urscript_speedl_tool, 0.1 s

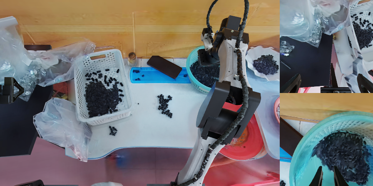R 272 618 468, -3 92 40, 99 -2 13, 21. L -374 431 230, -1 89 45, 100 1 -1, 93. Camera 728, 0 89 46, 100 0 0

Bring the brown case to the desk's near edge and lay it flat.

speedl(in_tool([0.066, -0.094, 0.001, 0.15, 0.13, -0.44]), a=5) # right
rq_move(88) # right
speedl(in_tool([0.000, 0.000, 0.000, 0.00, 0.00, 0.00]), a=5) # left
rq_move(0) # left
